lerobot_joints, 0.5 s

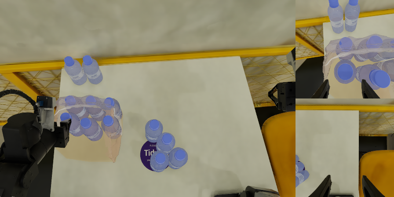R joints -13 77 97 -84 -6 -11, 272 -353 307, 46 0 -89, 0 -100 0, 51. L joints -8 53 44 -36 0 1, 282 268 182, 70 -11 -71, -15 -99 0, 53. Camera 68 14 821, 39 -3 -92, -7 -100 0
{"right_j1.pos": -12.5, "right_j2.pos": 76.6, "right_j3.pos": 97.4, "right_j4.pos": -83.9, "right_j5.pos": -5.8, "right_j6.pos": -11.3, "right_grip.pos": 55, "left_j1.pos": -8.3, "left_j2.pos": 53.2, "left_j3.pos": 43.7, "left_j4.pos": -35.7, "left_j5.pos": 0.3, "left_j6.pos": 0.5, "left_grip.pos": 56}

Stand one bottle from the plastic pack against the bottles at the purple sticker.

{"right_j1.pos": -12.5, "right_j2.pos": 76.6, "right_j3.pos": 97.4, "right_j4.pos": -83.9, "right_j5.pos": -5.8, "right_j6.pos": -11.3, "right_grip.pos": 56, "left_j1.pos": -8.3, "left_j2.pos": 56.8, "left_j3.pos": 40.4, "left_j4.pos": -28.8, "left_j5.pos": 0.3, "left_j6.pos": 0.5, "left_grip.pos": 56}
